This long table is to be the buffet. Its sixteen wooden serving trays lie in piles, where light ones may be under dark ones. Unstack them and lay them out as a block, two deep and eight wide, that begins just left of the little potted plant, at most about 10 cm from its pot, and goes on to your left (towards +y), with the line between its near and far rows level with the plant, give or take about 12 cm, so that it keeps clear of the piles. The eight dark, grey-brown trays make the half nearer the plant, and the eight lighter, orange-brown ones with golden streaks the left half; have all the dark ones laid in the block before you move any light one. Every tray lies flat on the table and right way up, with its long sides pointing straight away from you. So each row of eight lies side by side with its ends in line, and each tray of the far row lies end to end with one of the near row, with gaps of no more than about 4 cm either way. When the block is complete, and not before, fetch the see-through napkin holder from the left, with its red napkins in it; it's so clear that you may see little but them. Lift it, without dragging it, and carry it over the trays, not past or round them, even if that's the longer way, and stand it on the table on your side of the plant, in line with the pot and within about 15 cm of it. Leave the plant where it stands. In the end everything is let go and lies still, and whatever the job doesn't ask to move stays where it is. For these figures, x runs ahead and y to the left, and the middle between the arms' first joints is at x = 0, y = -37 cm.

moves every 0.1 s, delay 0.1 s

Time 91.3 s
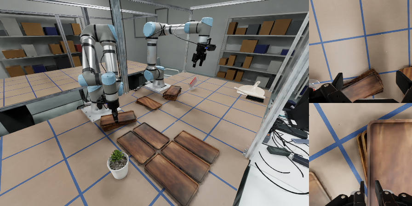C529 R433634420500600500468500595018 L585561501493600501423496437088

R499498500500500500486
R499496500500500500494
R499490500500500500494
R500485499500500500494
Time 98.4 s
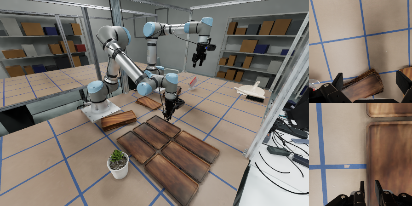C529 R526637431500600500431500427022 L585561501493600501423496437088

R501494500
R501496500
hold
hold
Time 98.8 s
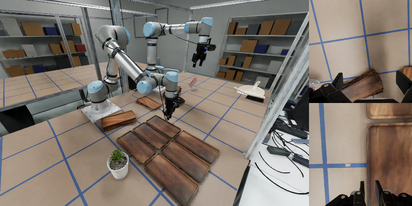C529 R526635431500600500431500427022 L585561501493600501423496437088

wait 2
R500502500
R500502500
hold
R499502500
R499502500
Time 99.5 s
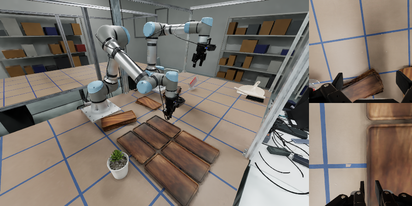C529 R527634431500600500431500427022 L585561501493600501423496437088

R499502500
hold
hold
R499497491500502500500
R496489464500506500500
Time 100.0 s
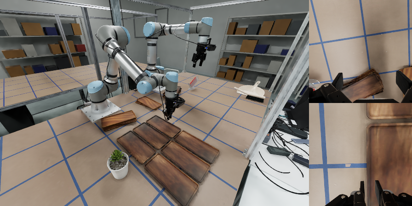C529 R526635431500600500431500427022 L585561501493600501423496437088

R489478425500511500500
R477463381500518500500
R479467395500515500500
R462457366500520500500
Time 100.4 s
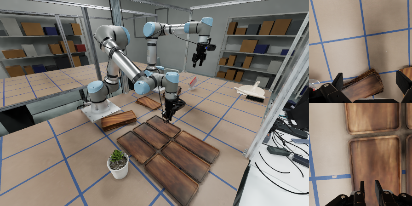C529 R524631416500600500426500433022 L585561501493600501423496437088

R468467398500515500500
R446456370500520500500
R455465400500516500500
R430453375500521500500
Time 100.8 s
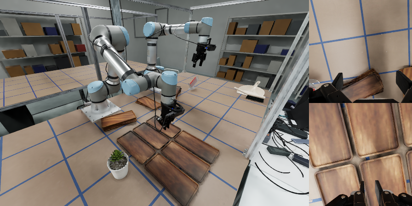C529 R516622388500600501416500445022 L585561501493600501423496437088

R443463404500516500500
R418452385499520500500
R435463413499515500500
R413455401499518500500
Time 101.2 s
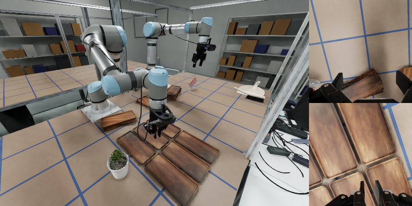C529 R501612361499600501409500458022 L585561501493600501423496437088

R432465426500514500500
R417460421500516501500
R414460427500516501500
R423465438500514500500
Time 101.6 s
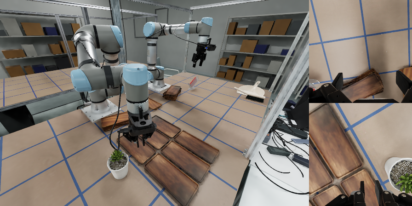C529 R483603340499600500404499471022 L585561501493600501423496437088

R443474456500510500500
R464483473500506500500
R481490486500503500500
R491494493
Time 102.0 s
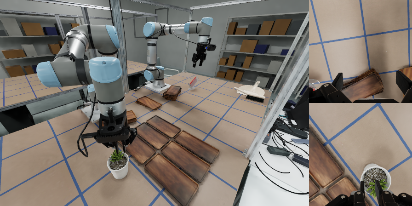C529 R468597328499600501402499480022 L585561501493600501423496437088

R496496497
R499497498
R500498499
hold
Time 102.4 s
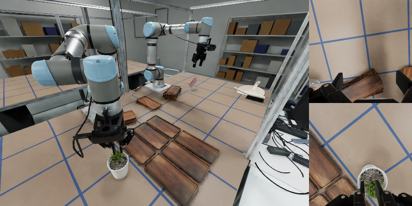C529 R466596327499600501402499481022 L585561501493600501423496437088

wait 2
R496500499500501500500
R481498494500503500500
R458494486500506500500
R429490478500510500500
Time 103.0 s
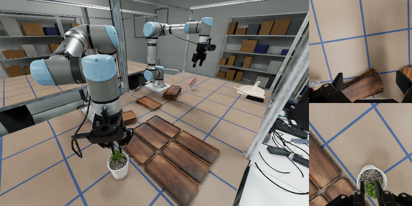C529 R465595326499600501402499482022 L585561501493600501423496437088

R398484473500513500500
R368480471500517500500
R390483479500514500500
R370480483500517500500
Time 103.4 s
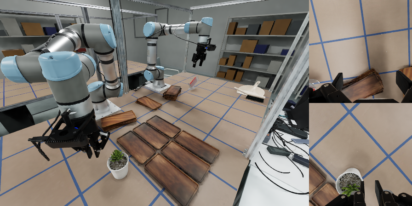C529 R443592319499600501400499492022 L585561501493600501423496437088

R350477491500520500500
R377481495500516500500
R354478504500520500500
R391484507500515500500
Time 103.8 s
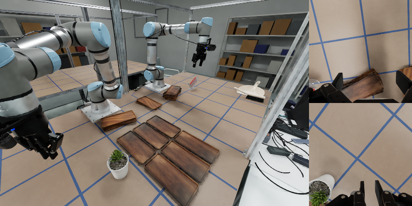C529 R411587315499600501400499506022 L585561501493600501423496437088

R365480518500518500500
R397485517500514500500
R368480531500518500500
R399485527500514500500
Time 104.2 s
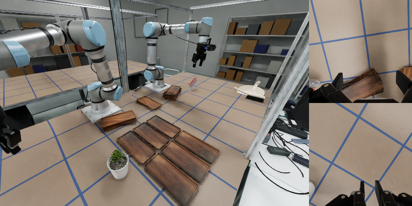C529 R381583317499600501402499520022 L585561501493600501423496437088

R372480544500519500500
R402485537500515500500
R378480557500519500500
R407485546500515500500
